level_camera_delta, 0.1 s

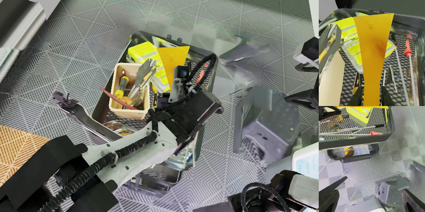R 388 407 304, -43 82 37, 45 -16 88, 93. L 111 545 326, 2 57 82, 100 -1 -2, 27. Camera 639, 12 88 47, 99 -13 0

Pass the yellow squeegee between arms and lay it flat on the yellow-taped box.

R505502506501502498501 L490513501502494502473
